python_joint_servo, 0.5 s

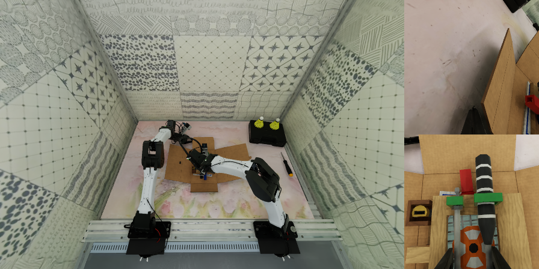R joints 55 120 88 -32 31 49, 351 38 55, 61 -1 -79, -1 -100 0, 38. L joints -4 153 127 -46 60 30, 537 120 19, 8 -88 -47, -73 -37 57, 0. Camera -94 53 859, 63 0 -77, 0 -100 0
right.servo_j([0.954, 2.099, 1.528, -0.562, 0.539, 0.849])
right.gripper.move(0.038)
left.servo_j([-0.076, 2.674, 2.214, -0.794, 1.051, 0.527])
left.gripper.move(0.000)

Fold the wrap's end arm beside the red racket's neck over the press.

right.servo_j([0.955, 2.118, 1.504, -0.577, 0.517, 0.851])
right.gripper.move(0.026)
left.servo_j([-0.109, 2.669, 2.242, -0.804, 1.045, 0.480])
